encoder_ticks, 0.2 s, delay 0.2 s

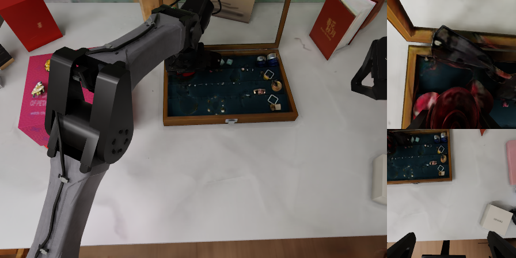R joints -13 77 98 -84 -5 -12, 275 -272 305, 44 0 -90, 0 -100 0, 92. L joints -24 144 128 -49 -12 -29, 550 27 46, 46 3 -89, 12 -99 2, 50. Camera 56 -2 559, 49 1 -87, 1 -100 0
1904,2922,3160,1088,1987,1917,92,1775,3686,3500,1493,1910,1716,50

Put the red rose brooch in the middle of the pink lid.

1904,2922,3160,1088,1987,1917,92,1807,3607,3636,1276,1932,1738,47
